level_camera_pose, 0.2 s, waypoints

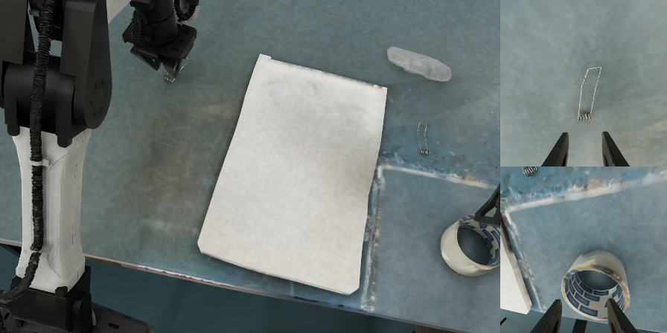R 379 630 218, -21 97 14, 92 25 -32, 44. L -118 677 510, 0 100 0, 92 0 -39, 32. Camera 719, 4 90 43, 100 -4 0
R595658304479597514592525468044 L471669377500600500592500461032

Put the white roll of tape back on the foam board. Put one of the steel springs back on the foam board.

R600655299493600506594509467045 L471669378500600500592500461032
